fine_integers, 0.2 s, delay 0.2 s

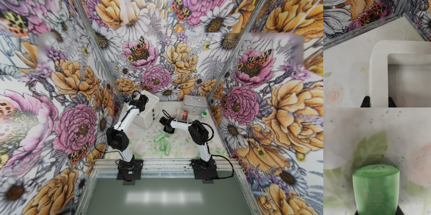R 295 -32 19, 18 -7 -98, -33 -94 1, 31. L 387 309 262, 44 59 -68, 86 -50 11, 17. Camera -128 55 901, 65 -1 -76, -1 -100 1
29461,-3243,1907,30441,-5109,3013,3139,38738,30922,26232,-22482,-13616,-10666,1714

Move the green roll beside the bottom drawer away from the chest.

29210,-3120,4165,30512,-5177,2966,5010,38767,30919,26245,-22489,-13592,-10676,308
